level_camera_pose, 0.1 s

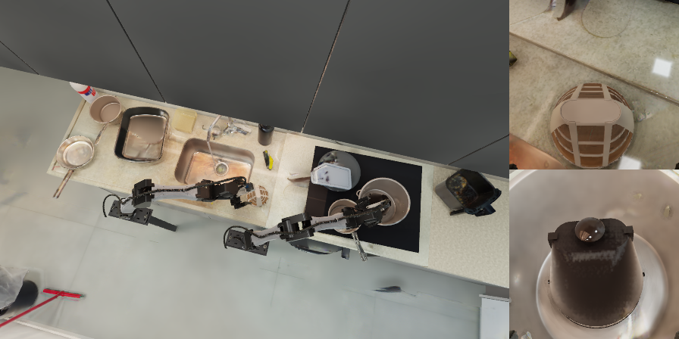R 559 1347 232, 70 61 37, 44 4 -90, 91. L -37 1345 302, 71 69 15, 21 0 -98, 93. Camera 1477, 0 95 30, 100 0 0
R640837308570561537544504410091 L491836326571569515521500402093

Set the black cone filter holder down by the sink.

R644833310573553543551501414091
